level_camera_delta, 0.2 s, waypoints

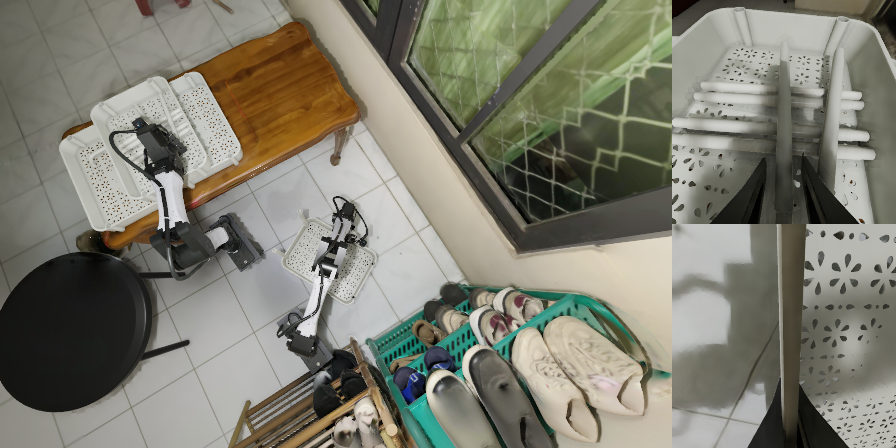R 40 1339 197, 8 98 -17, -51 -10 -85, 4. L -584 875 450, -50 62 60, 76 -2 65, 33. Camera 1402, 0 98 19, 100 0 0

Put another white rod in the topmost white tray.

R504509492499503497496 L520444492499507505501
